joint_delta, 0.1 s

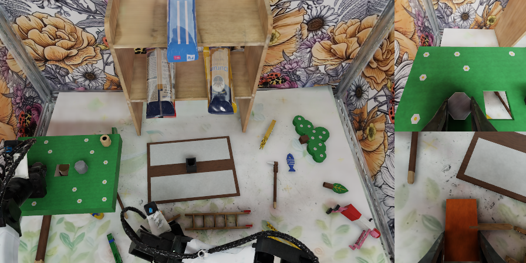R joints 73 118 73 -19 27 40, 212 109 19, 56 24 -79, 43 -90 4, 43. L joints 31 68 53 -26 23 19, 331 425 203, 79 2 -61, 3 -100 0, 28. Camera -8 14 926, 53 -2 -85, -2 -100 1

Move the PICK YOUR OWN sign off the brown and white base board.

R504518508526507508495 L500500500500500500472
